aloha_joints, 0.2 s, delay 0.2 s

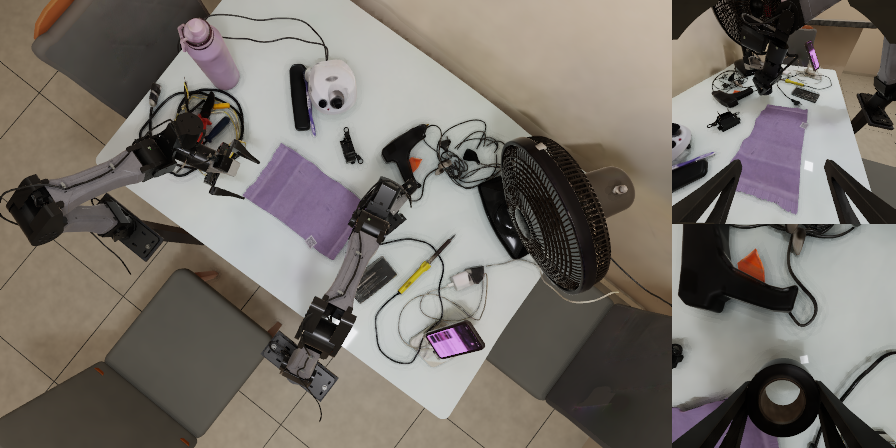R joints 12 121 94 -40 10 21, 487 -230 61, 40 -8 -91, -19 -98 1, 66. L joints -16 82 50 -4 53 29, 313 81 194, 24 -90 -37, -96 -27 2, 91. Camera 296 -205 1320, 6 4 -100, 62 -79 0
[-0.284, 1.430, 0.871, -0.067, 0.920, 0.513, 0.99, 0.214, 2.118, 1.637, -0.695, 0.179, 0.363, 0.72]

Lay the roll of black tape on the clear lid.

[-0.284, 1.430, 0.871, -0.067, 0.920, 0.513, 1.00, 0.213, 2.115, 1.636, -0.689, 0.183, 0.363, 0.67]
